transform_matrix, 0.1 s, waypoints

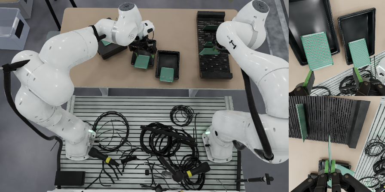R 410 -347 199, 11 16 -98, -99 -11 -12, 3. L 405 27 124, -12 -25 -96, -25 -93 27, 82. Camera -215 18 1148, 35 1 -94, 2 -100 -1
right matrix: 0.127 -0.986 0.105 0.410 -0.982 -0.109 0.157 -0.347 -0.143 -0.123 -0.982 0.199; gripper: 0.003
left matrix: 0.961 -0.251 -0.115 0.405 -0.272 -0.931 -0.245 0.027 -0.046 0.267 -0.963 0.124; gripper: 0.082

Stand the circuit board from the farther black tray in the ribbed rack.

right matrix: 0.057 -0.997 0.054 0.405 -0.990 -0.049 0.131 -0.363 -0.128 -0.061 -0.990 0.200; gripper: 0.000
left matrix: 0.959 -0.258 -0.120 0.400 -0.282 -0.923 -0.262 0.030 -0.043 0.285 -0.958 0.119
